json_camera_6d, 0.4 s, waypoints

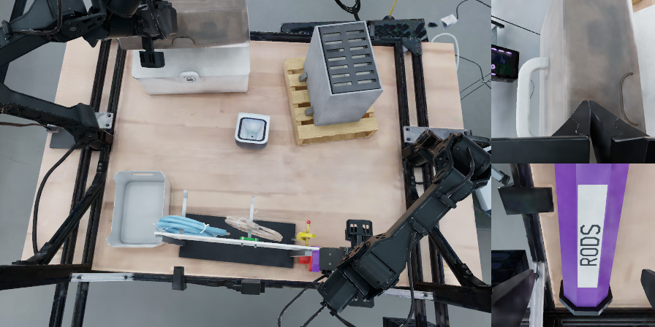R 265 234 810, 23 29 93, 8 -96 28, 77. L -163 -312 747, 49 -35 80, 1 92 39, 1. Camera 942, 0 -27 -96
{"right": {"position": [0.265, 0.234, 0.810], "rotation": [-0.971, -0.011, 0.240, 0.080, -0.957, 0.279], "gripper": 0.077}, "left": {"position": [-0.163, -0.312, 0.747], "rotation": [0.874, 0.183, -0.450, 0.010, 0.919, 0.393], "gripper": 0.001}}

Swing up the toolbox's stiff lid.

{"right": {"position": [0.265, 0.235, 0.810], "rotation": [-0.971, -0.012, 0.240, 0.080, -0.958, 0.276], "gripper": 0.078}, "left": {"position": [-0.154, -0.249, 0.820], "rotation": [0.881, 0.284, -0.378, 0.019, 0.778, 0.628], "gripper": 0.000}}
